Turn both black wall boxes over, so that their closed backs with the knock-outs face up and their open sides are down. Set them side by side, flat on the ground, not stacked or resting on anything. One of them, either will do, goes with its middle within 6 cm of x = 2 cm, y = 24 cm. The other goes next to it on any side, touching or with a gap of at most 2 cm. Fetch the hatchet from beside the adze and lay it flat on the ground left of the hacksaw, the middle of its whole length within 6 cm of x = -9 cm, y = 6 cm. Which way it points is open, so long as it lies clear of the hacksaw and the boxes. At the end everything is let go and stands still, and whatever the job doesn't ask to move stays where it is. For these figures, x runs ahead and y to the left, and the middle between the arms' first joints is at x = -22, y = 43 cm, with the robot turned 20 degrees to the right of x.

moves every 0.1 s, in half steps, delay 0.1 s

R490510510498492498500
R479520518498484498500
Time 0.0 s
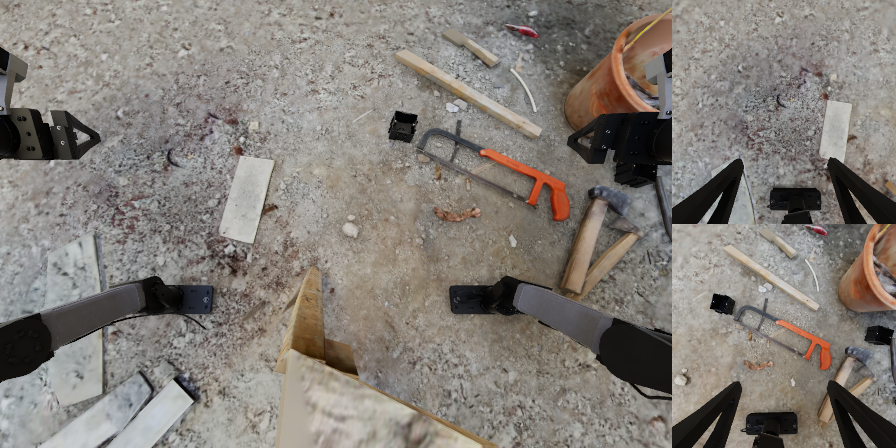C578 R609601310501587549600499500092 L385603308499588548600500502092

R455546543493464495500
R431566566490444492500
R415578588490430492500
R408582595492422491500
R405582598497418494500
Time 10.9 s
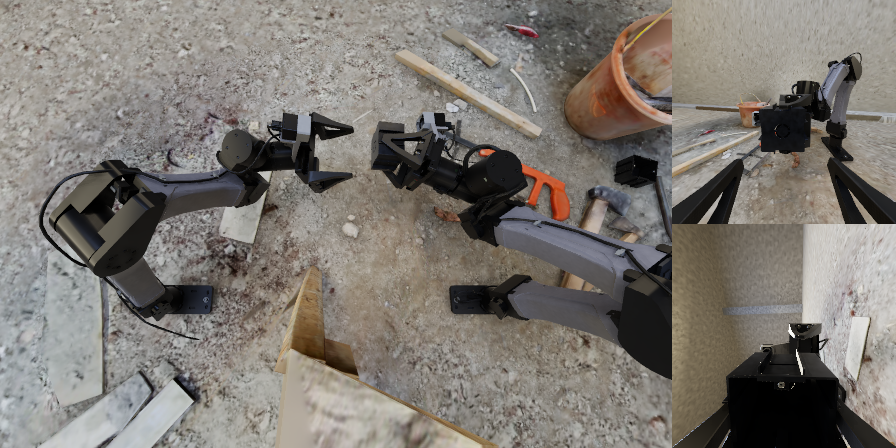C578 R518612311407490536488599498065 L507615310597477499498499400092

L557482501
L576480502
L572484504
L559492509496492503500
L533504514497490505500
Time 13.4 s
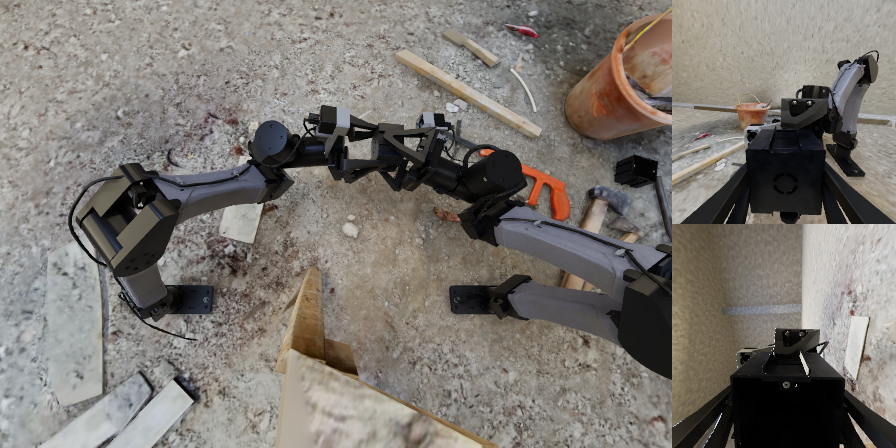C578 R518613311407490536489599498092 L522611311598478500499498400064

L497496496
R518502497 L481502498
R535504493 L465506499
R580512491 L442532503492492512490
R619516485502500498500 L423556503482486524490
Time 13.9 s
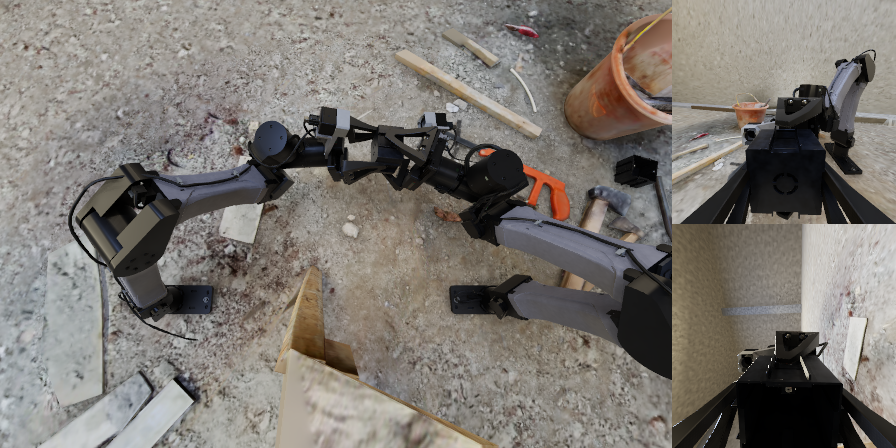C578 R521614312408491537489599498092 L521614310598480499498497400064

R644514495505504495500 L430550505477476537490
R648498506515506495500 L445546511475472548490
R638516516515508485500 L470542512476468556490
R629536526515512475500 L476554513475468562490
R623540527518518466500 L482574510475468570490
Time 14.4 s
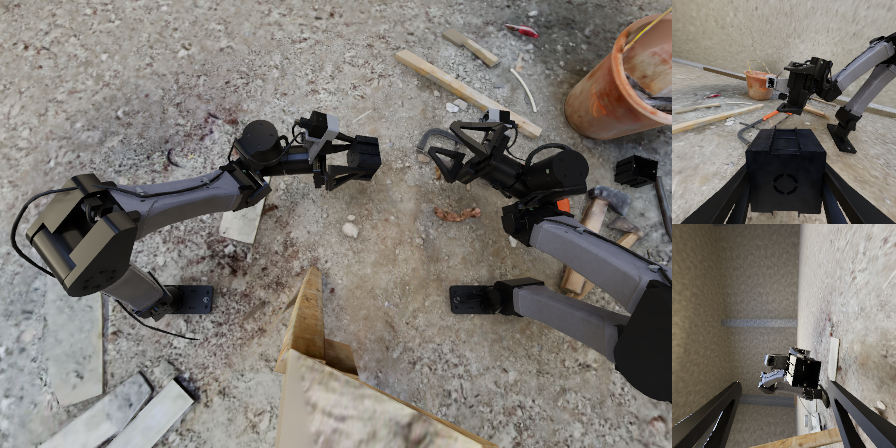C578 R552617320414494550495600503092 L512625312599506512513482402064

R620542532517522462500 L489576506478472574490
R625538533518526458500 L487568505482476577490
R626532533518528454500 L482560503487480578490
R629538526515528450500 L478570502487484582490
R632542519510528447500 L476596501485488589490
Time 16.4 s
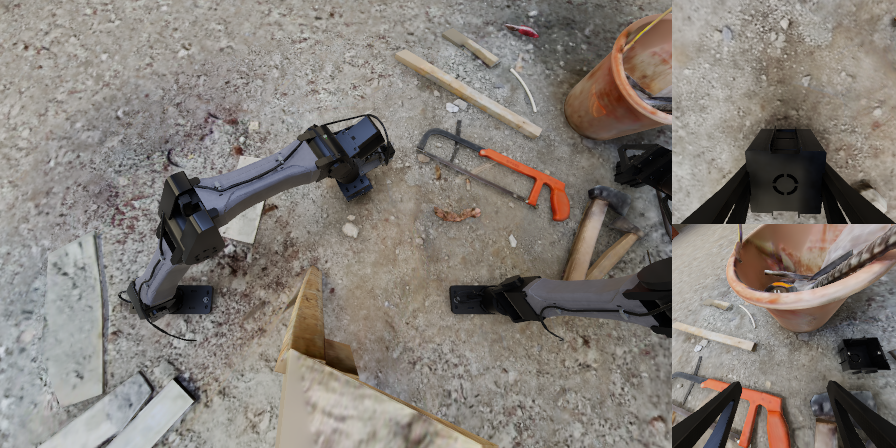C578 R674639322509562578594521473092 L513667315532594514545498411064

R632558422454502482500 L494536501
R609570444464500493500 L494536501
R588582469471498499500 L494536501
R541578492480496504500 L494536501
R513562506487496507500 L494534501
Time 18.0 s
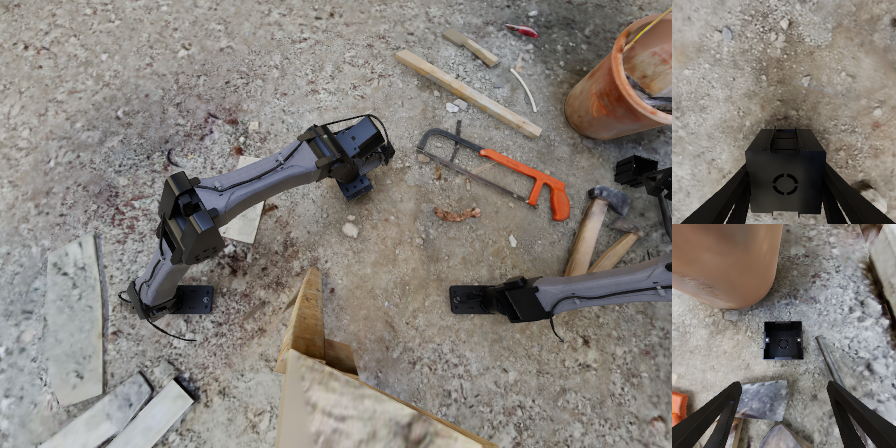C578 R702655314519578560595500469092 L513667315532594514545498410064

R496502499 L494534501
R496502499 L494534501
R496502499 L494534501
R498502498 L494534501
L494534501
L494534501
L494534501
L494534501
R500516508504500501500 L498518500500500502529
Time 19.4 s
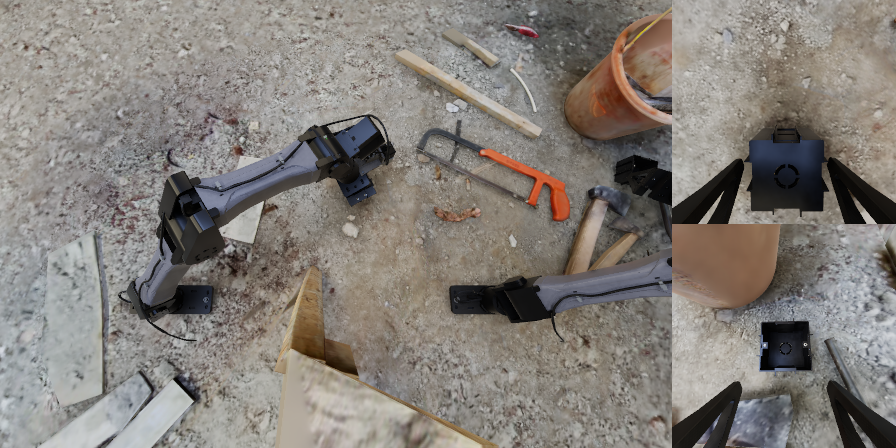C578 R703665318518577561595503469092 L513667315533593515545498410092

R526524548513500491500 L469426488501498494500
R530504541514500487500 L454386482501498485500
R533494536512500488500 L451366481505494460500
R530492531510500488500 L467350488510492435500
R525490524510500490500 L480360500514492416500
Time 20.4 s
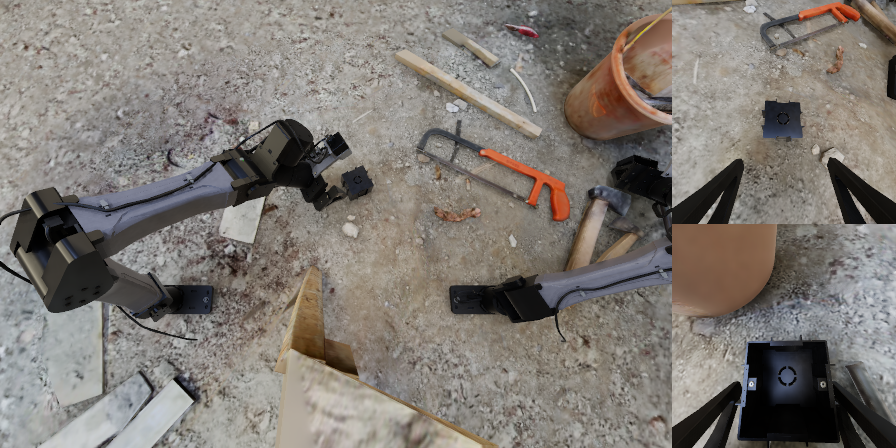C578 R705674326518575564595504469092 L499650310572567520543480412092

R510490510507498493500 L521334504535522397500
R508492509505498495500 L520330500539526399500
R503496506504498497460 L523330493545530404500
R498498502502498500460 L522342490546532410500
R498500500500500500464 L522372486546534422500
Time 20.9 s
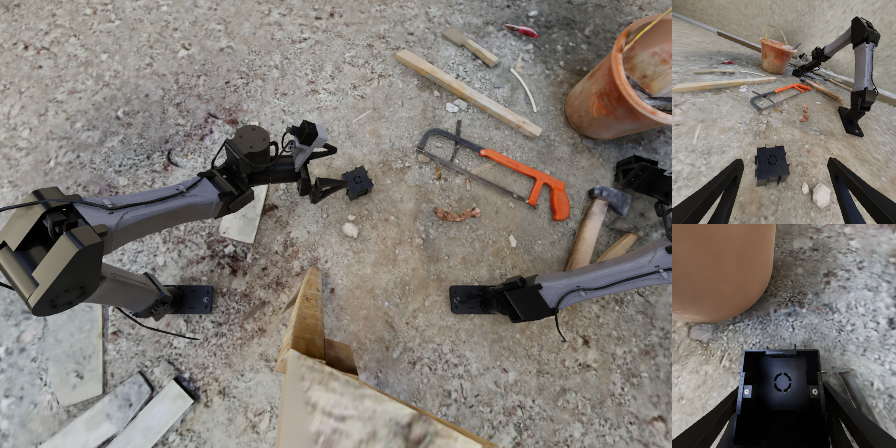C578 R707673327520572566595502469069 L503632312597517519522478405092

R500500500500500500473 L517398482544534434500
R500500500500500500473 L509408484539528448500
R500500500500500500473 L504406487534522457500
R496486489 L494416489526514468500
R492472477 L490438492516508479500
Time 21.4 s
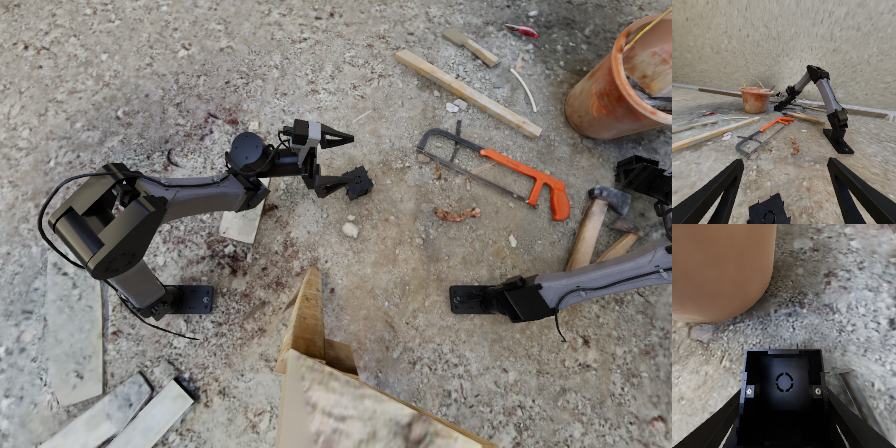C578 R707673327520572566595502469065 L509622311599485503502493400092

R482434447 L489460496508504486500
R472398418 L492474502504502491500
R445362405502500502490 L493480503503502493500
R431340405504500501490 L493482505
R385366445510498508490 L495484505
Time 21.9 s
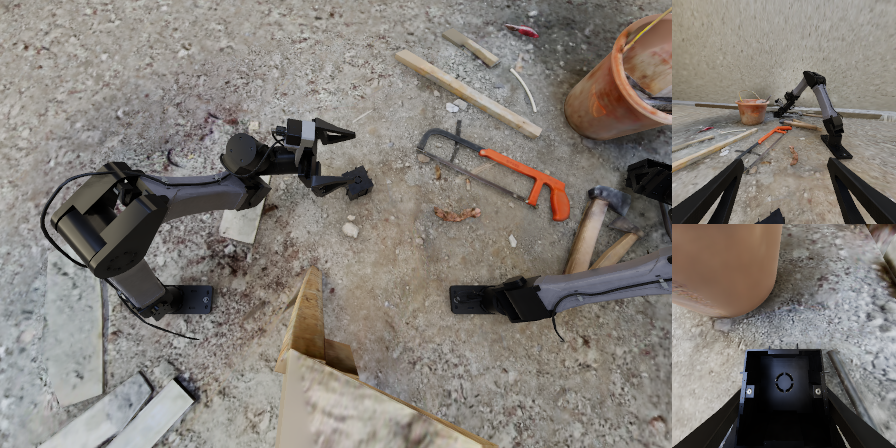C578 R703661319521571567595502468065 L508617309598478499499498400092

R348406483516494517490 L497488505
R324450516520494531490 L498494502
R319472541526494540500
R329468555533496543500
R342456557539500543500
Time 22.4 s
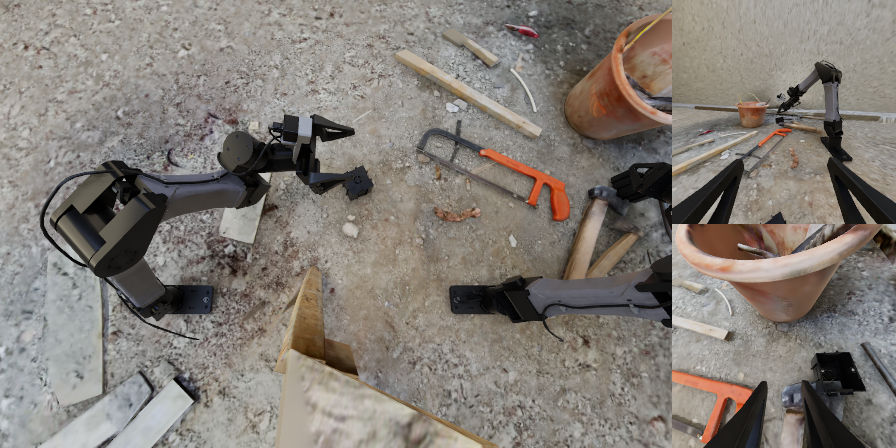C578 R675646319510565575595516474038 L508615310597477498498499400092

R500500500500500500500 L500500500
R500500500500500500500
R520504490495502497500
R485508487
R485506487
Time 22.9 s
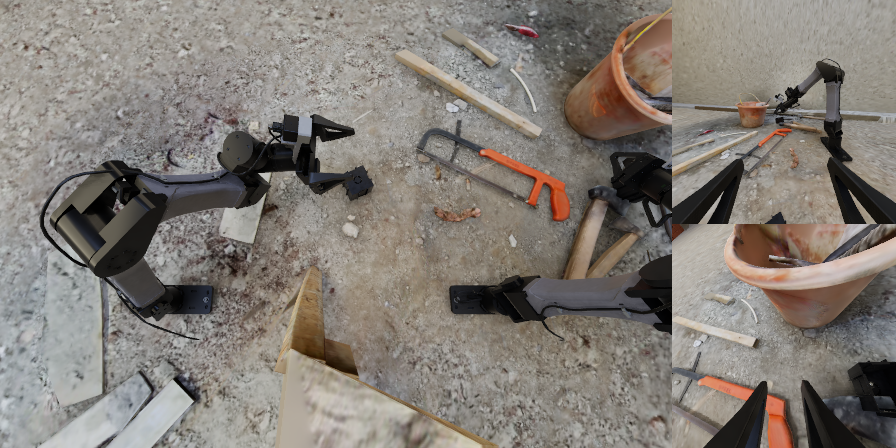C578 R667645325503560580594525477038 L508615310597477498498499400092

R485506487
R500506478490502500540
R514508469485504497540
R554508443468504494537
R593504423455504490516
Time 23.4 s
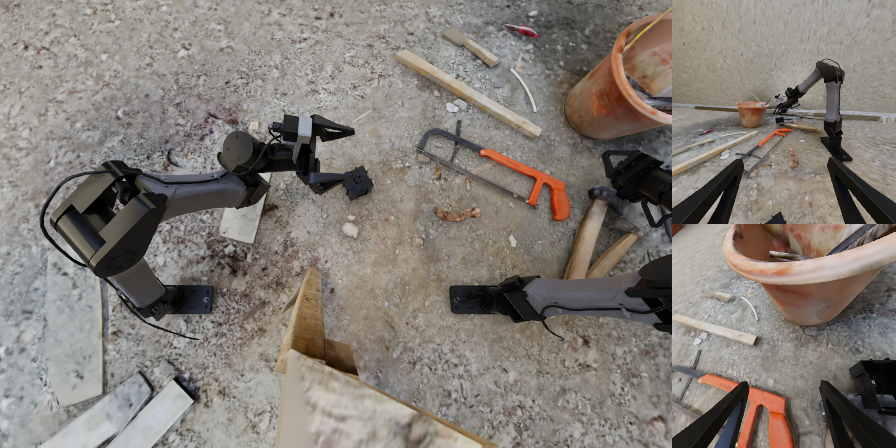C578 R667646324503562579594525477080 L508615310597477498498499400092

R628508402445500488508
R622526385434496494500
R593554392438492504500
R568570407443488511500
R524574436458490514500
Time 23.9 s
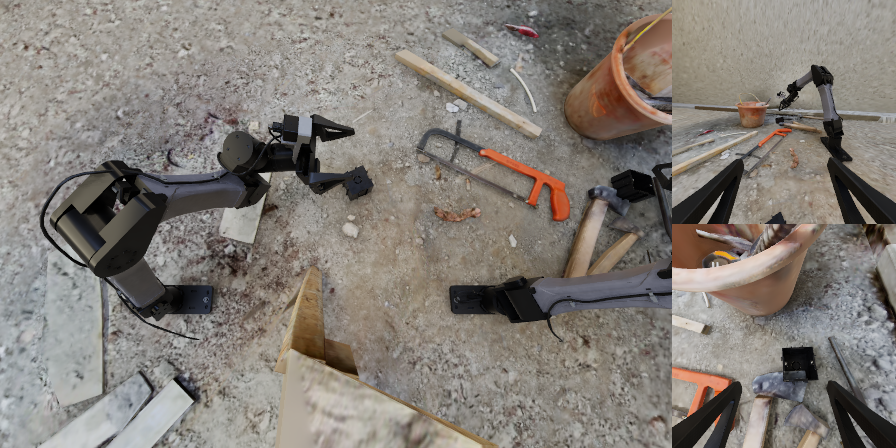C578 R695644312512578561595508471092 L508615310597477498498499400092

R499566462470492514500
R480544471480496512500
R485524476487498509500
R489516476489500506500
R490516478489500506500
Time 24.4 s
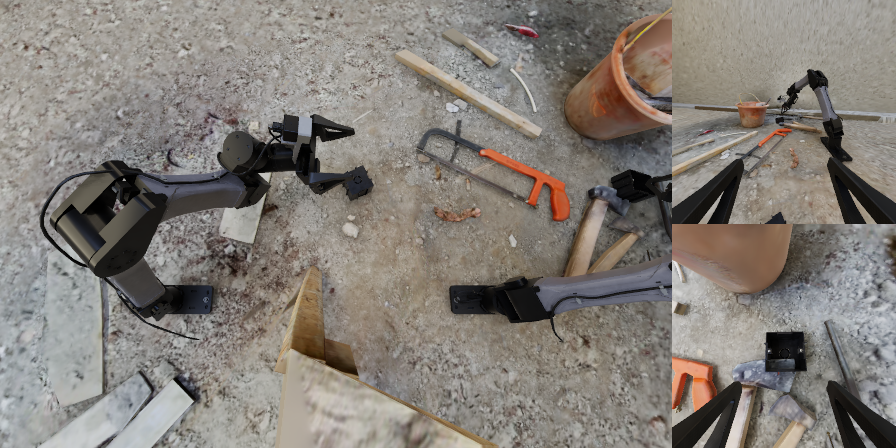C578 R699651309507585553596508474092 L508615310597477498498499400092

R488516478489500508500
R488516478489500508500
R488514482491500506500
R491510487493500505500
R497506493
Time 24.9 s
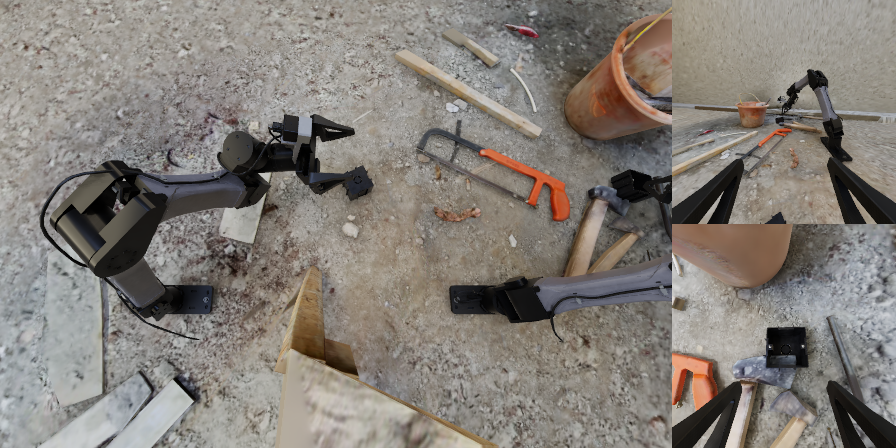C578 R698652307506586550596509474092 L508615310597477498498499400092

R497504494
hold
R504494499
R504494501
R504494501
R504494501
R504494501
R504496501
R504496501
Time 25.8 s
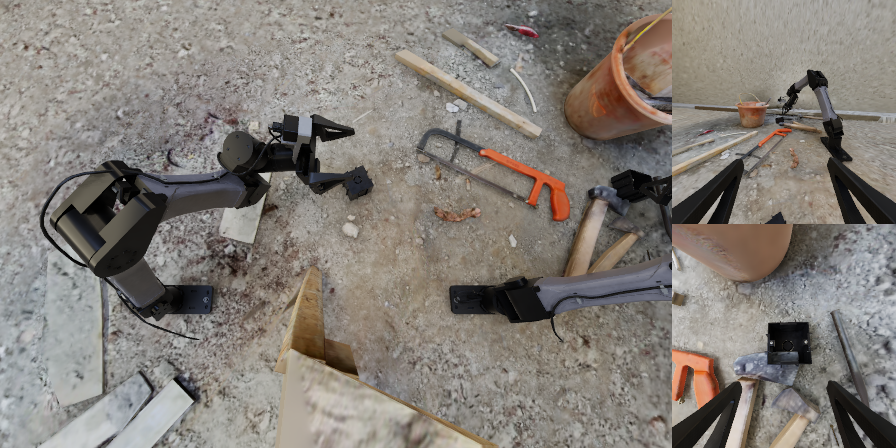C578 R697654307504587549596510474092 L508615310597477498498499400092

hold
hold
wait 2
R504514511
R507530525502498500500
R508556541
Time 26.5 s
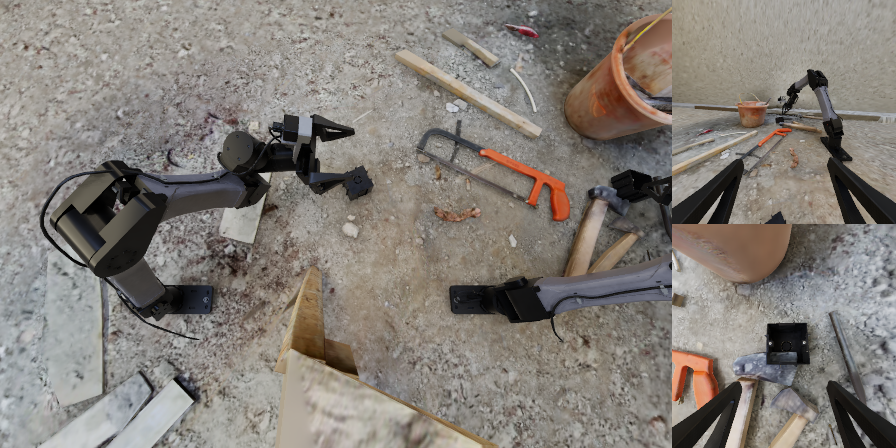C578 R697654307504587549596510474092 L508615310597477498498499400092

R513576557502496500500
R511570557
R508558553
R513538544505500495500
R515532538505502493500
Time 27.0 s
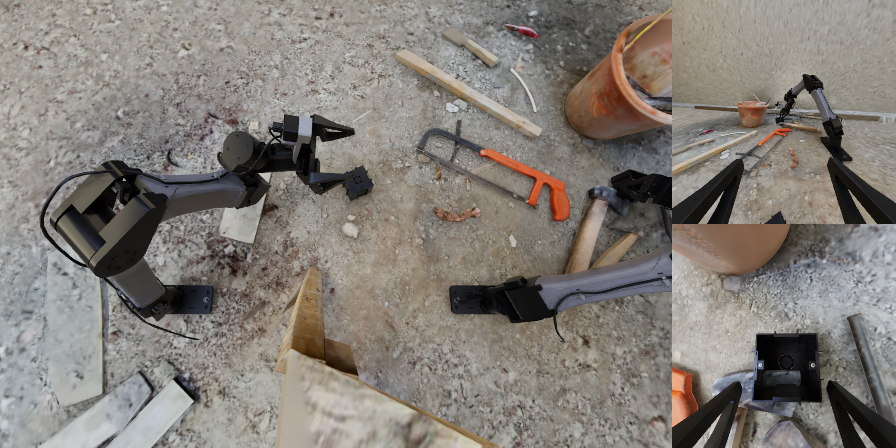C578 R698666312501588548596512476092 L508615310597477498498499400092

R512530532503502495500
R508526531
R505516526
R505508524
R504504520
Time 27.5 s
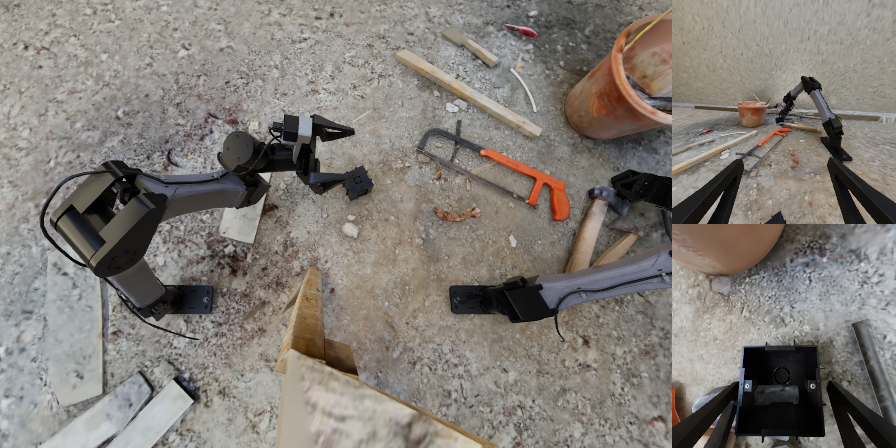C578 R700670314502587549596512475092 L508615310597477498498499400092

R504504520
R504504520
R502504520
R501504516
R502504510
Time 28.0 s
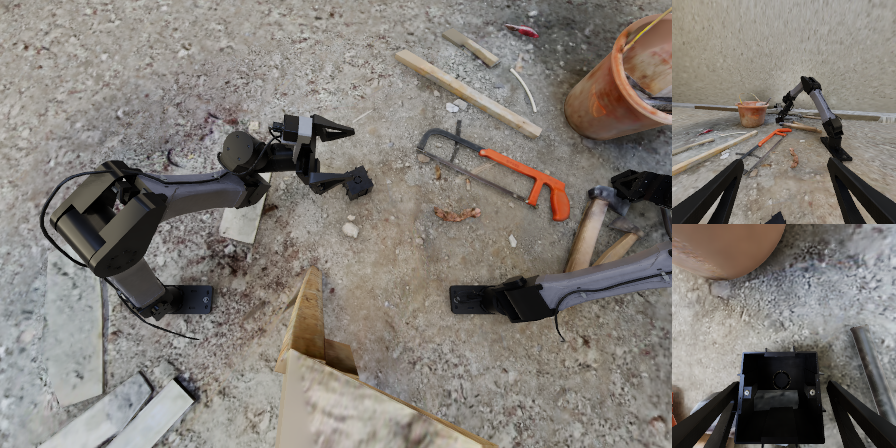C578 R700670316503587549596511475092 L508615310597477498498499400092

R503504504500500498460
R502504498500500500460
R502502498500500500463
R500500498500500500473
R500500498500500500473
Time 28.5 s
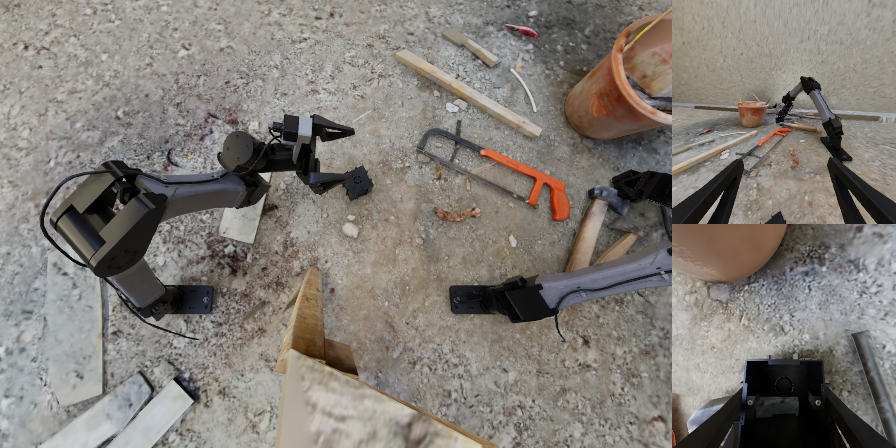C578 R700671317504587549596510475065 L508615310597477498498499400092

R500500498500500500473
R499494496
R499488494
R496470489
R494452481
R492438479
R492422477
R494424479
R497428482
R497436484
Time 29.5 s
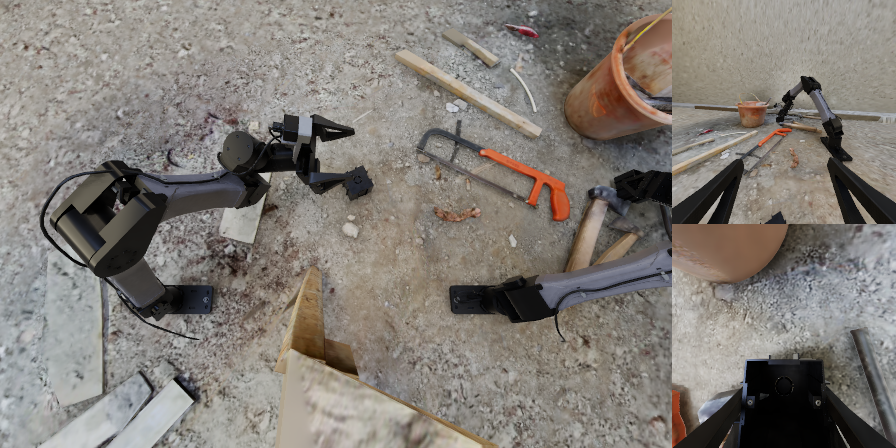C578 R700668316502587549596511475065 L508615310597477498498499400092

R497444486
R497446486
R498446488503498495490
R500450492503498495490
R501464496503498495490
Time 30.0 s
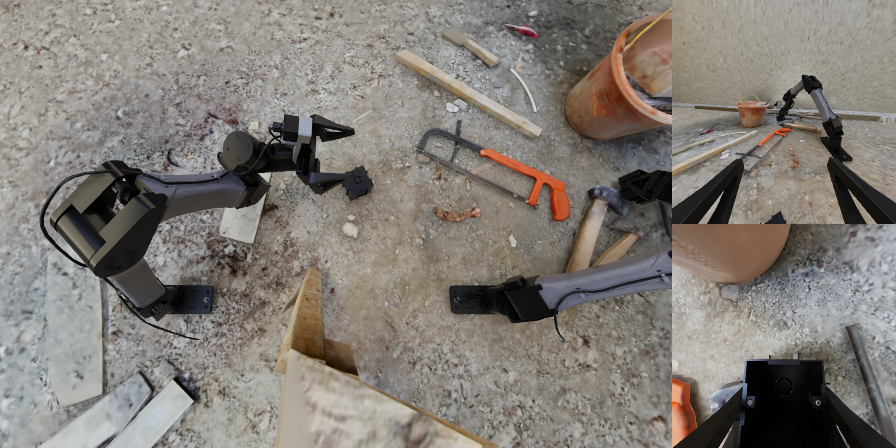C578 R699664315503587549596511475065 L508615310597477498498499400092

R498486498
R494504499
R494512501
R496512501
R496510501
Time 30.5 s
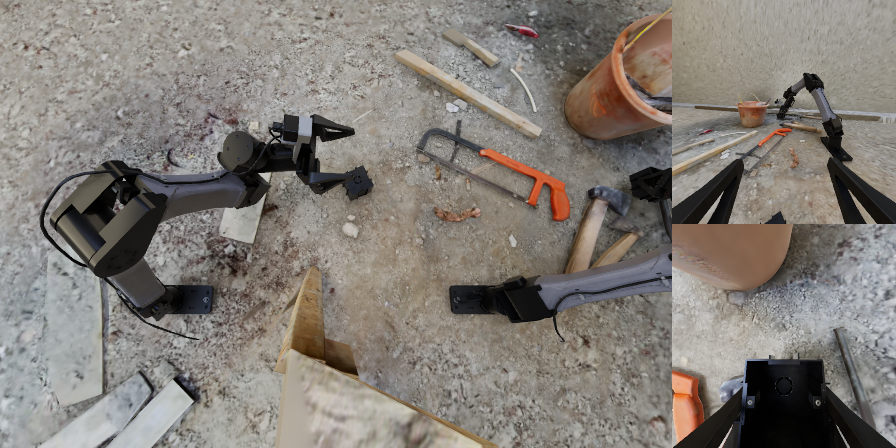C578 R700660314505587549597509476065 L508615310597477498498499400092

R496510503
R496510501
R496510501
R496510501
R496510499
R496510499
R496510499
R496510499
R498510498
R498508498
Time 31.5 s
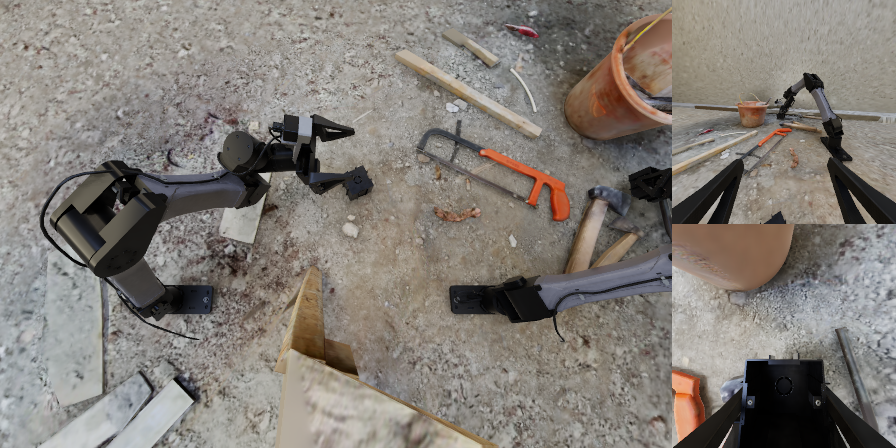C578 R699660314504587550597509476065 L508616310597477498498499400092

R498506500
R498506500
R500506500
R500506500
R499488494
R495472487
R471434485
R448396486504500497490
R410378507511504494490
R377374530518506490490
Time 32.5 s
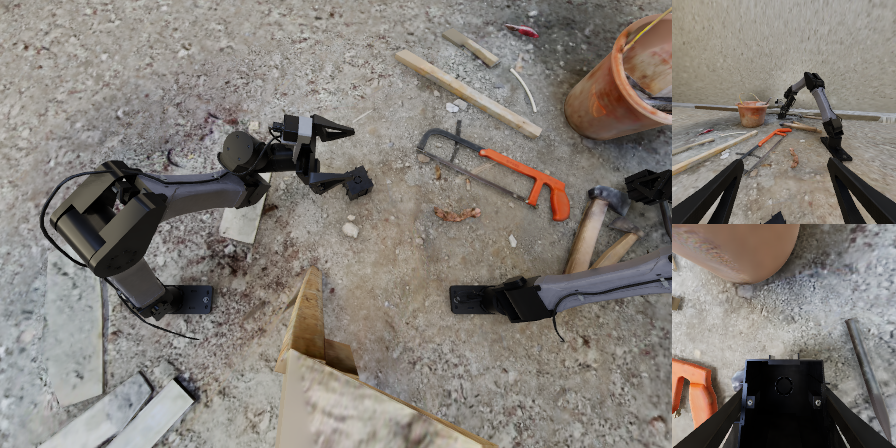C578 R694657312501588548596513475065 L508616310597477498498499400092

R358396556529508494490
R359420580540510496490
R372434586552514504490
R385434588559518511490
R388422587563516518490
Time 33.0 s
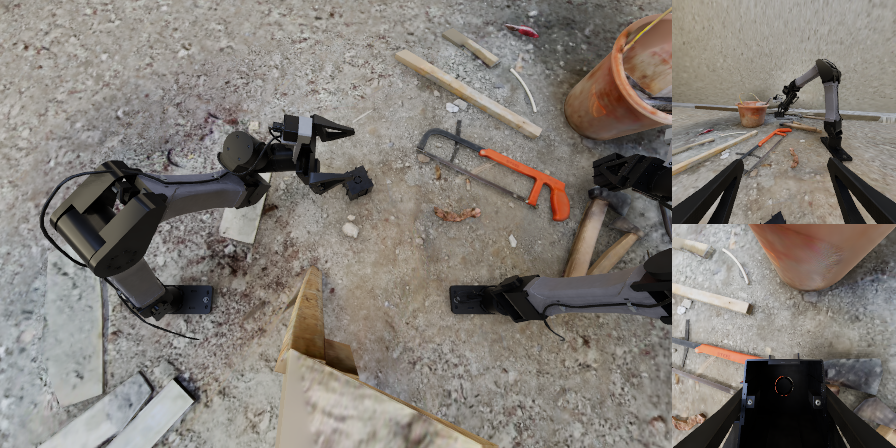C578 R661648318496581558594523474065 L508616310597477498498499400092

R386412587564512524490
R379406582561508531490
R372406576558504536490
R368406564553502541490
R362406555550498545490
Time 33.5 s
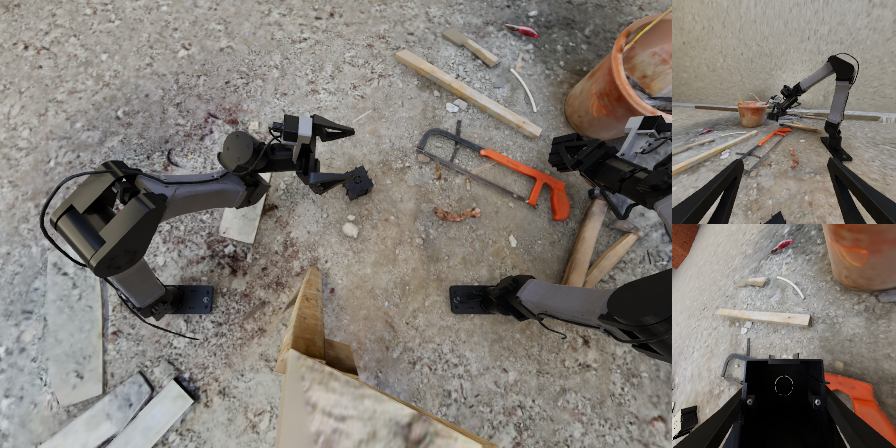C578 R633644328482563576583551478065 L508616310597477498498499400092

R362404545546498548490
R359402538544496550490
R359400527538494552490
R357398519535492552490
R360396511533490555490
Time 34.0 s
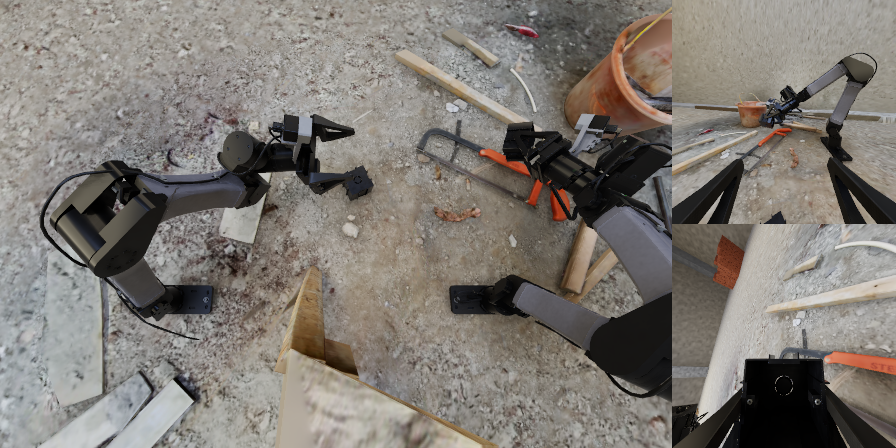C578 R601639331460543581561578489065 L508616310597477498498499400092

R358396501531490557490
R362398490527490558490
R365394485526492558490
R371388478521494557490
R373386474520494559490
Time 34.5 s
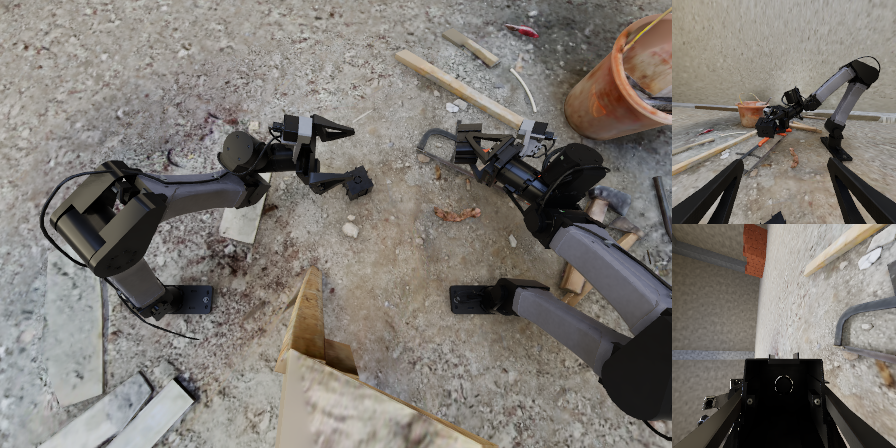C578 R569635326436526573532595494065 L508616310597477498498499400092

R377386465518496560490
R378388460516496560490
R380390460515502554490
R381390464516506550490
R392392480516512542490
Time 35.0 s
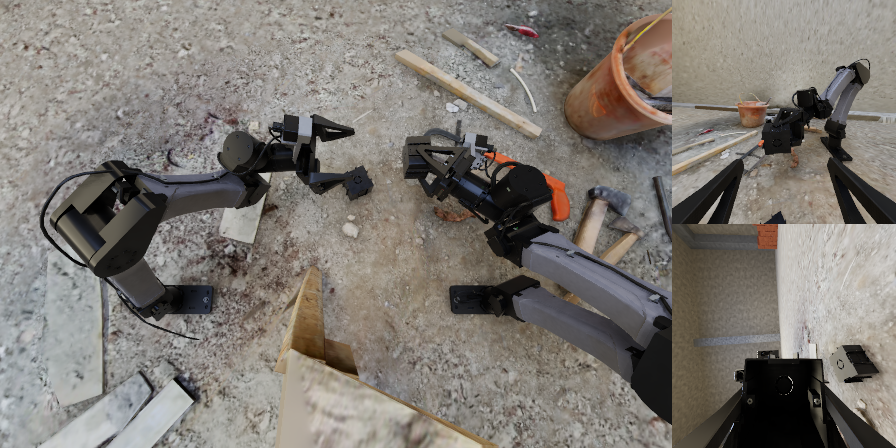C578 R537628313421511560507599491065 L508616310597477498498499400092

R404386498517518537490
R437376522521524533490
R459374530525524532490
R490390531522522528490
R501408524519518525490
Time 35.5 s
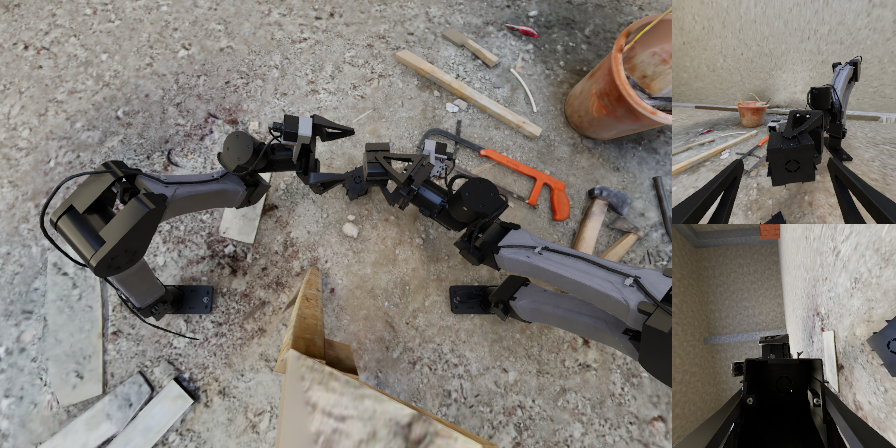C578 R519624309420507559501599490065 L508616310597477498498499400092

R505414517519516525490
R503414516519512525490
R503414514519510525490
R502414512519510523490
R502420510518508521490
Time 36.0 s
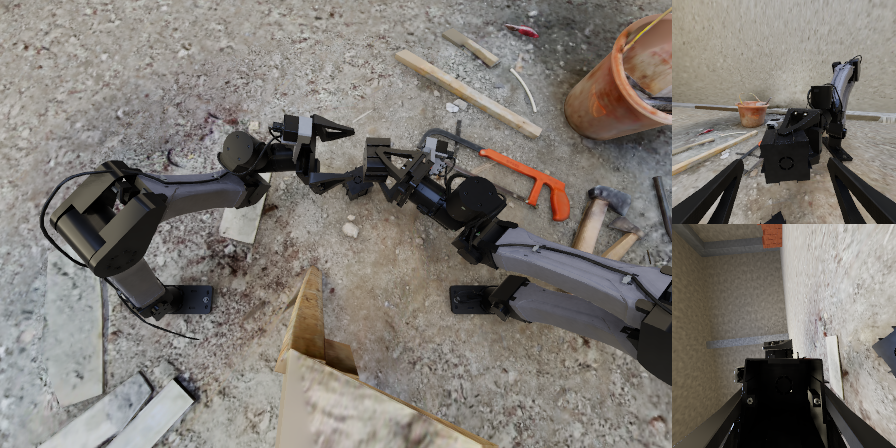C578 R519622311422505563498600491065 L508616310597477498498499400092

R503436506516506517490
R504454501513504514490
R504470499508502509490
R501482496505500505490
R501490496
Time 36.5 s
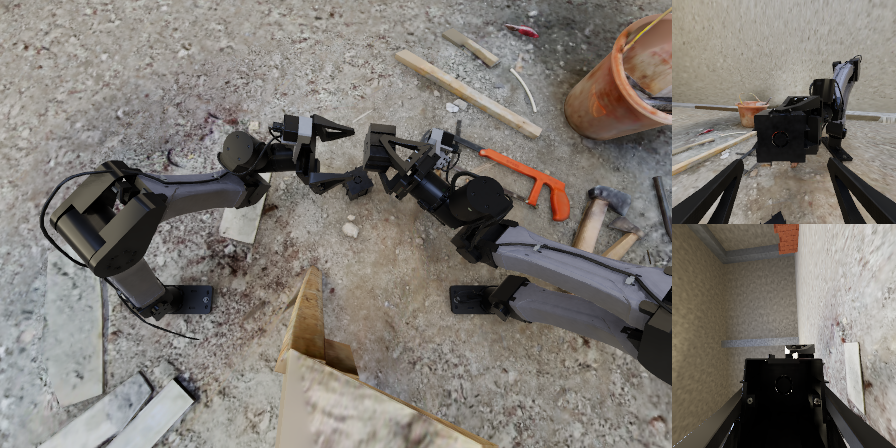C578 R519614313425494566491600498065 L508616310597477498498499400092

R501494496
R502496498
hold
R500504498
R498504500
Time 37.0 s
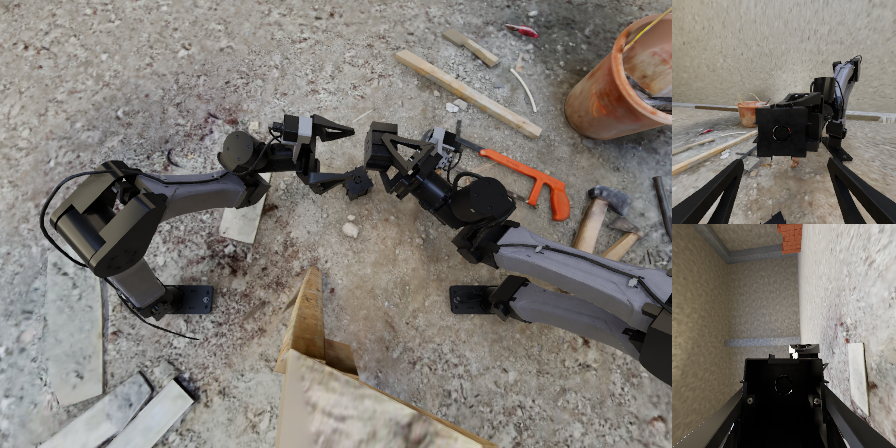C578 R519612312425492566489599499065 L508616310597477499498499400092

R500504500
R500504500
R500504500
R500504500
R500504500
R500504500
R500504500
R500504500
R500506500 L515496501
R500504500 L529490501
R500506500 L554482506
R500504500 L579470507
R500504500 L583476506
R500504500 L573500510
R500506500 L548532517491498508500
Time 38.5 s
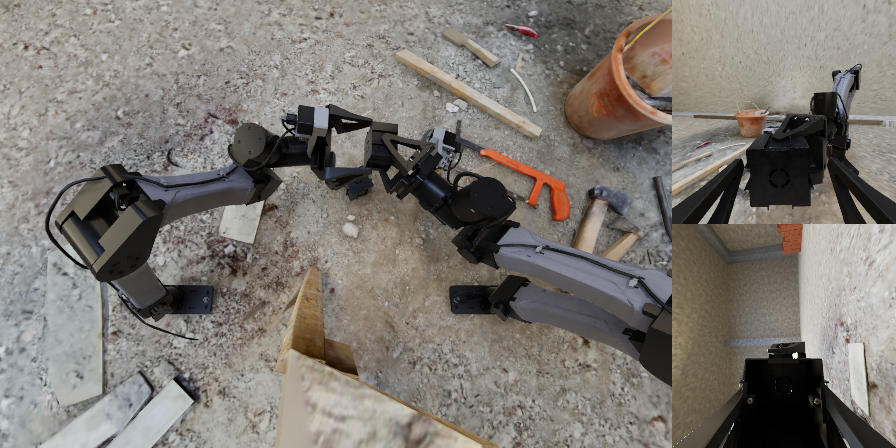C578 R519612312425492566489599499065 L516606309596473497497502400092

R500504500 L532544520490498510500
L523538516493498507500
L519528513495500505500
L518524511
L518524509
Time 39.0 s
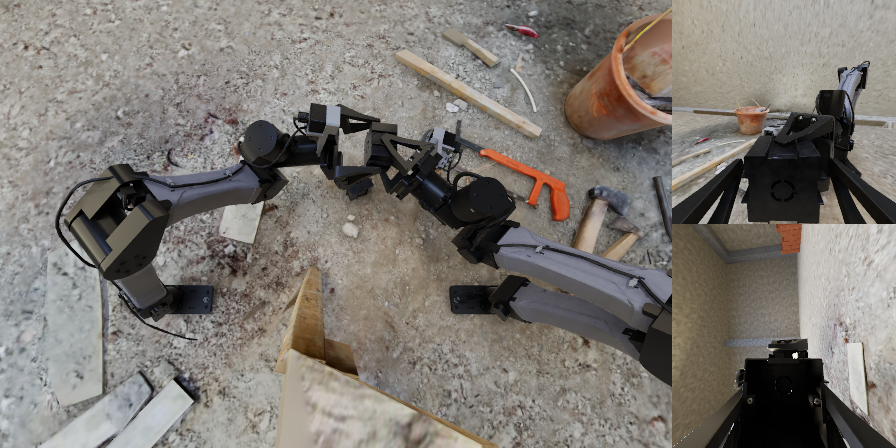C578 R519613312425493566489599499065 L519608310597475499498500400092

L515522505
L509514502
L506502499
L502496498
L502496498502500500460
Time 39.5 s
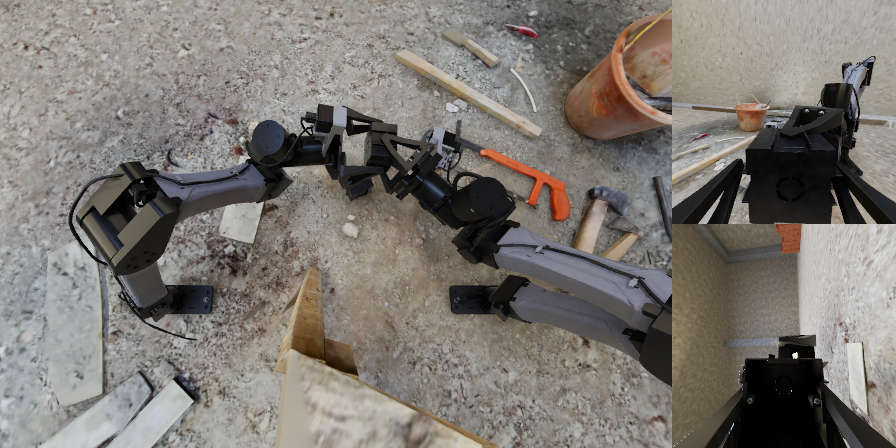C578 R519613312425493566490599499065 L521611311597477499498498400092

L500500498502500500460
L500500500502500500464
L497500505500498500474
L498500502500498500474
L498500502500498500474
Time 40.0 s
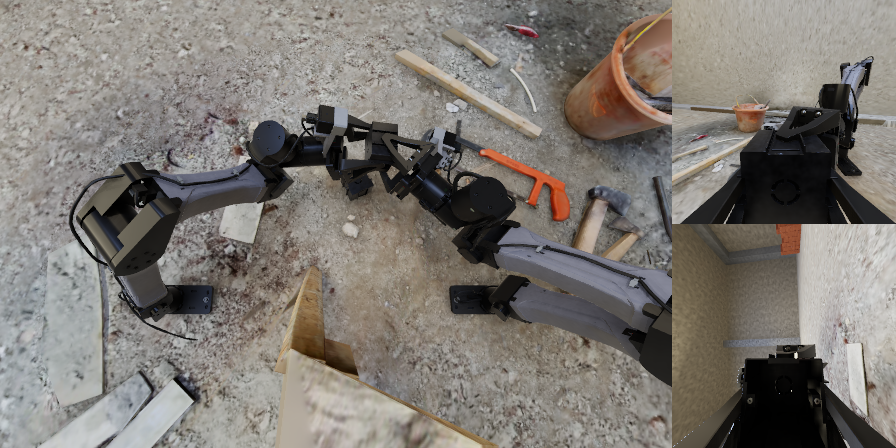C578 R519613312425493566490599498065 L521611311597477498498498400064

R498500498500498500529
R498500498500498500529
R498500498500500500523
hold
hold
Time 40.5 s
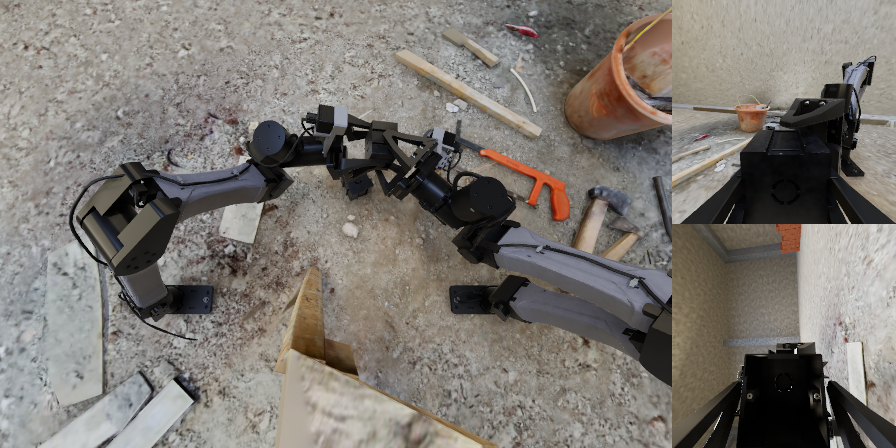C578 R519613312424493565490599498092 L521611311597477499499498400064

hold
R517502495 L479502498
R535504489 L461504499
R580514481 L432520495490494514490
R616530478499502494500 L406522488484488523490
R649522494500510492500 L404524490477478539490
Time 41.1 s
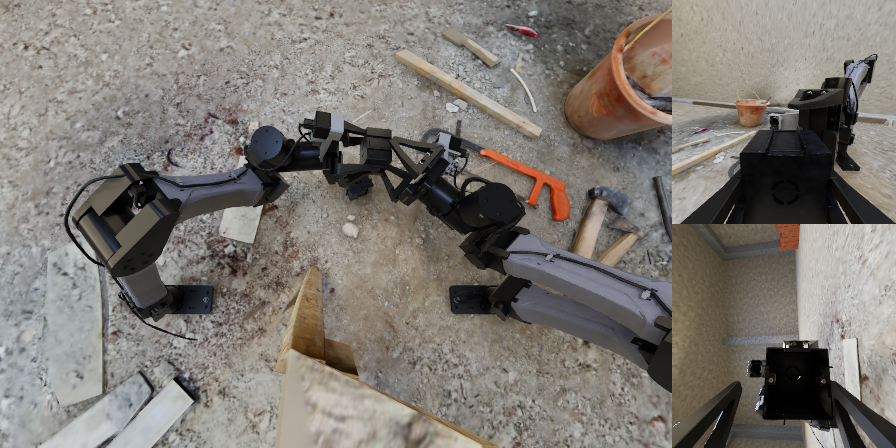C578 R525614309424494565490600498092 L517616310598482502500494400064

R651526503501512484500 L421518493477474547490
R640560516491516465500 L445518488478474555490
R629590526482520450500 L450540485474474564490
R620600530476524441466 L454568482471476573490
R617598528476528437466 L455580478470478577490
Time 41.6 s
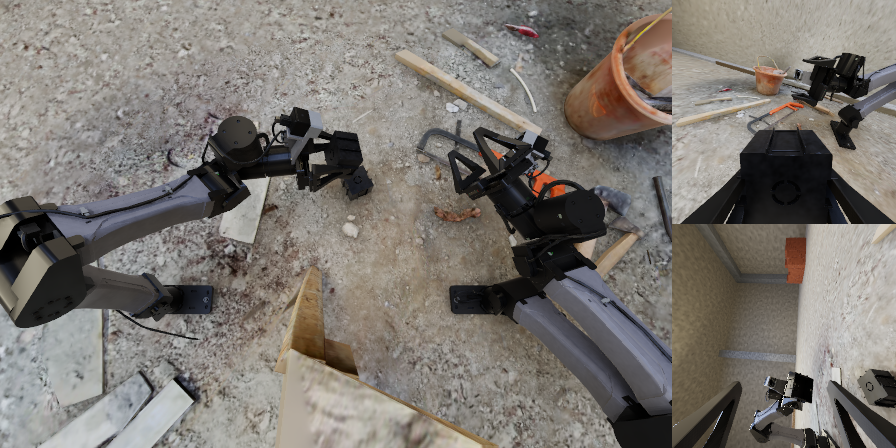C578 R559611314439495579500600507084 L504621310597514519521482404064

R621582524475528434482 L457568476476482578490
R626566518477528433500 L452554475481484579490
R632560509473528432500 L450546473485490580490
R633566501467526433500 L448548471485494580490
R633570491461526436500 L450568473484498585490
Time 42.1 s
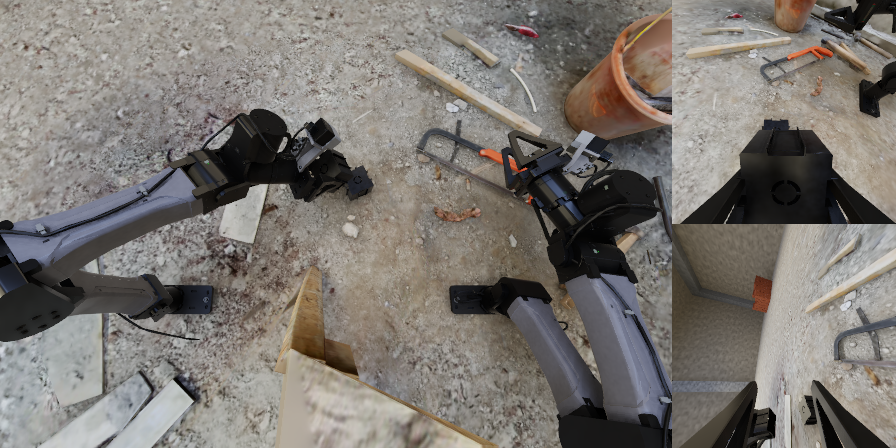C578 R587620319465523591537592491059 L498633308576560525541485410064

R635570484459524437500 L450594473481500591490
R639576473450524440500 L456614474480502587490
R642572466442522444500 L461614475482504577490
R642564454438522445500 L470590479488504551490
R640564444435520447500 L479564486492502530490
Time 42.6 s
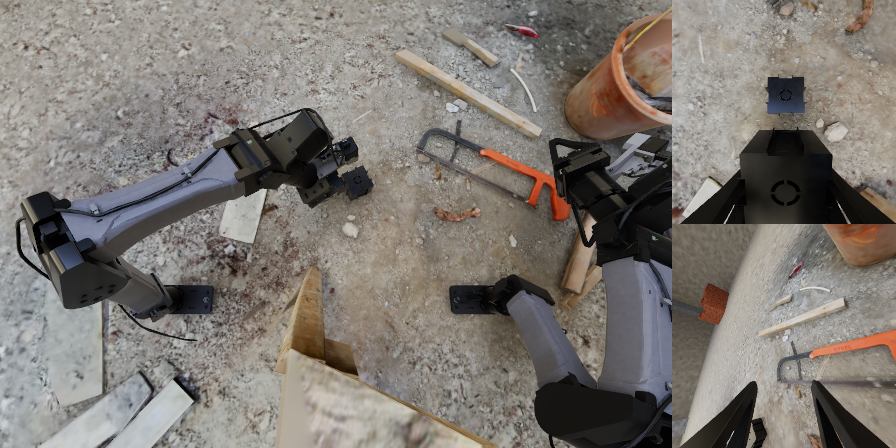C578 R615626318496550587562569463059 L494649306540590518545498411064

R635568429427518457500 L486528490494502513490
R633564421422514464500 L495506493
R631564409418512475500 L498502492
R623566399415510482500 L498502490
R614564386412506497500 L498502490
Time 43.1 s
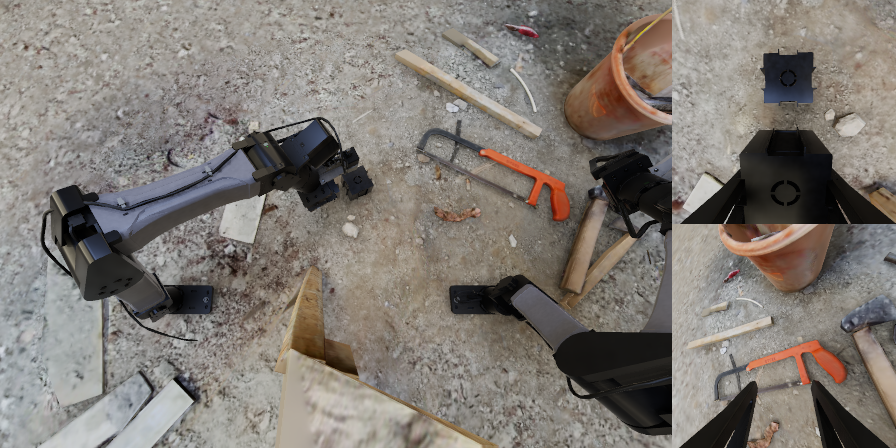C578 R644633308522576561568533434059 L492654305532593517544501410064

R605562380410502509500 L498502492
R599560371415498525500 L500502492
R588560363422494538500 L501500494
R580564354433492545500 L504500497
R574564353442490550500 L504498497
